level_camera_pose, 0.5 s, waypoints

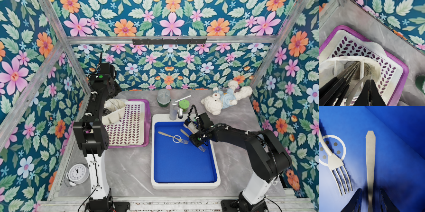R 185 870 455, -27 91 31, 76 0 65, 27. L -270 699 647, -14 86 49, 83 -17 53, 2. Camera 892, -1 78 63, 100 1 0
R546717364473591531576500565027 L433675412486586549583483553002

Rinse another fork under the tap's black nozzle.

R546717364473591531576500565028 L432674412487586549583483553000
